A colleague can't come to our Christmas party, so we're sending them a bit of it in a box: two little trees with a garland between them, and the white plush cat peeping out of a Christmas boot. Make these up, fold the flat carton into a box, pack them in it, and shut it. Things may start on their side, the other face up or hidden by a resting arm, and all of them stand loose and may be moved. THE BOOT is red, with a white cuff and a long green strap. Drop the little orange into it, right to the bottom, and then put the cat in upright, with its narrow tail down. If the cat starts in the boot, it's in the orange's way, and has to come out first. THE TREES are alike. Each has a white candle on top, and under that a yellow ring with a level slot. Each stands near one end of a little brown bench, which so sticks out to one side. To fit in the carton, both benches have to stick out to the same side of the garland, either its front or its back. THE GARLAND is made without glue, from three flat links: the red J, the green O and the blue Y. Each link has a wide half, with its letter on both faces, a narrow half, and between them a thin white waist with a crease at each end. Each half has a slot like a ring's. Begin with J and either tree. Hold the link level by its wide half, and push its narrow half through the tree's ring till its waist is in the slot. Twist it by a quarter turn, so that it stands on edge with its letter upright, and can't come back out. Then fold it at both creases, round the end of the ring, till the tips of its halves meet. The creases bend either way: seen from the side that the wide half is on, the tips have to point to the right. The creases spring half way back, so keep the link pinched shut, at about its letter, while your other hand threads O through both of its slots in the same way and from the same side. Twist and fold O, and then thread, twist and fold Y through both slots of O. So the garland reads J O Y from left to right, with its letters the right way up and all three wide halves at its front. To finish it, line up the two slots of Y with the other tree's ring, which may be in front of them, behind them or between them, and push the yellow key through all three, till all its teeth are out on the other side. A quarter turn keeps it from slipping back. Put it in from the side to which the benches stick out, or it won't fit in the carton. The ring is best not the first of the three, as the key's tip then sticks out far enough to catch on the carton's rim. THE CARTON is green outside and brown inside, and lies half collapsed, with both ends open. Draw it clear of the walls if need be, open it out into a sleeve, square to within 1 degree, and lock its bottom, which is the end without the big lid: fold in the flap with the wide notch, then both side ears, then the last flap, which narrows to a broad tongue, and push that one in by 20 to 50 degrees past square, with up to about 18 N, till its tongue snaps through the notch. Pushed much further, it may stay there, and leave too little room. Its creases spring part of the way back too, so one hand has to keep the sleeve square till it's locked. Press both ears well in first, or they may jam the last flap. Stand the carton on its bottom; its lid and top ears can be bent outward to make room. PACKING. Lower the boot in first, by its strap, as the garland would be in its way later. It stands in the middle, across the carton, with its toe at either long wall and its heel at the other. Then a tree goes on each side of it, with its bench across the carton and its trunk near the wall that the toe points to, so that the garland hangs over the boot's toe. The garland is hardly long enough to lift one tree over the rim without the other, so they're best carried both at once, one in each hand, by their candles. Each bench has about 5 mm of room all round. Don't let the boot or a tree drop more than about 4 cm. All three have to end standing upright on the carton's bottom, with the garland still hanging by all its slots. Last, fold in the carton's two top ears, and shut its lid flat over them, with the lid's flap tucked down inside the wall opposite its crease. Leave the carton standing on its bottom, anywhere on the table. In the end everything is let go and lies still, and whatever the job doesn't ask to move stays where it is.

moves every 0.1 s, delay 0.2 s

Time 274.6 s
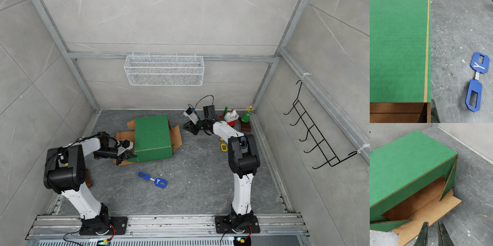C550 R506689394416548525535513593011 L443703353586549514516499401002

R505524483507482501495 L499510500499501505499
R506529481507480501495 L499510500499501505499
R505536481504482502493 L499510500499501505499
R503538481502484502500 L499510500499501505499
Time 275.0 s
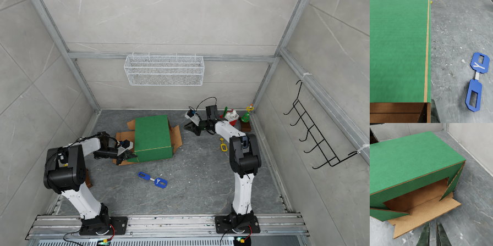C550 R508689392413546520522501597002 L443703353586549514516499401002

R500543478499486504500 L499510500499501505499
R498548476497488505500 L499510500499501505499
R498546477494491505500 L499510500499501505499
R498545479493492505500 L499510500499501505499
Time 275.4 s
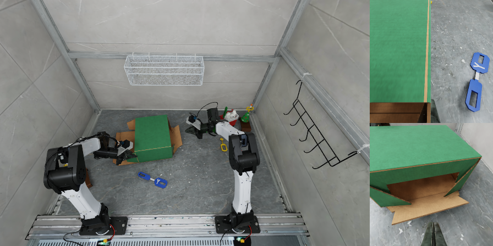C550 R509697388411545512510493599000 L443703353586549514516499401002

R497538483495493505500 L499510500499501505499
R497535483495494505500 L499510500499501505499
R497534483494495504500 L499510500499501505499
R494530484493496504500 L499510500499501505499
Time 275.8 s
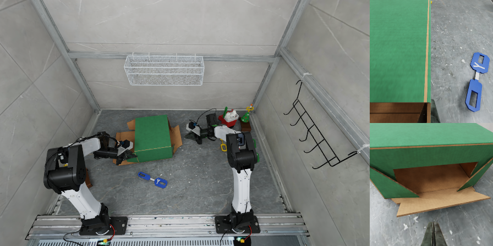C550 R509705385410543507504493600000 L443703353586549514516499401002

R492526486493497504500 L499510500499501505499
R491523486493497504500 L499510500499501505499
R489523486492497503500 L499510500499501505499
R487524485491497503500 L499510500499501505499
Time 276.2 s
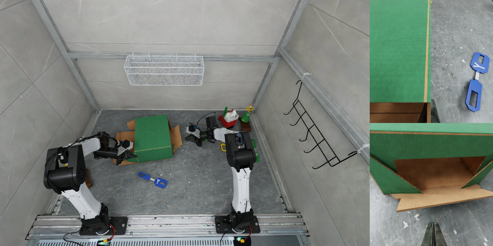C550 R508708385410542507503490599000 L443703353586549514516499401002

R487525484490498503500 L499510500499501505499
R490524485489498502500 L499510500499501505499
R494523486489499502500 L499510500499501505499
R496521487490499502500 L499510500499501505499
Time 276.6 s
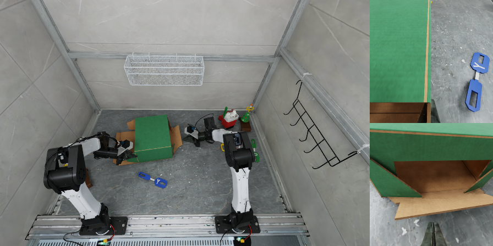C550 R505709384409541506502490599000 L443703353586549514516499401002

R497520488490499502500 L499510500499501505499
R497521487490499501500 L499510500499501505499
R498521486490498501500 L499510500499501505499
R498521486490498501500 L499510500499501505499
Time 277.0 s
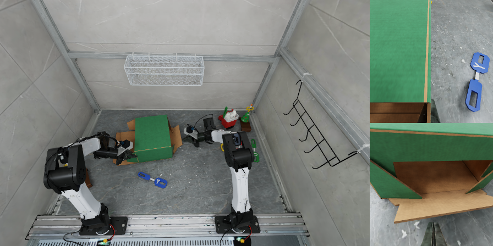C550 R505709384409541506503490599000 L443703353586549514516499401002

R498521486490498501500 L499510500499501505499
R498521486490498501500 L499510500499501505499
R498521486490498501500 L499510500499501505499
R498519487490499501500 L499510500499501505499
R498514488491499502500 L499510500499501505499
R498513488492499502500 L499510500499501505499
